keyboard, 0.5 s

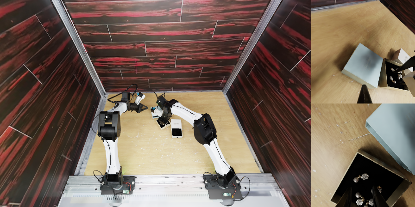R 32 850 511, -21 97 10, 52 2 85, 33. L -93 801 608, 82 50 27, 51 -44 -74, 0. Camera 892, -2 78 63, 100 3 0

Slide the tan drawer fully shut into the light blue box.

R> d4 w2 i2 e15 j3 x1 L> d22 f8 w16 i1 e6 l5
